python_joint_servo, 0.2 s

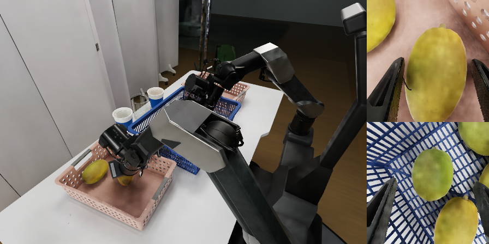R joints 46 142 -123 40 12 0, 356 91 92, 22 51 -83, 80 -59 -15, 72. L joints -3 130 -77 4 -8 28, 491 285 34, 56 -17 -81, -50 -85 -16, 67. Camera 117 553 561, 39 -68 -62, -87 -50 0
right.servo_j([0.806, 2.486, -2.155, 0.698, 0.208, -0.007])
right.gripper.move(0.072)
left.servo_j([-0.049, 2.271, -1.335, 0.061, -0.142, 0.493])
left.gripper.move(0.067)

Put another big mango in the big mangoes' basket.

right.servo_j([0.825, 2.539, -2.082, 0.591, 0.194, 0.008])
left.gripper.move(0.068)
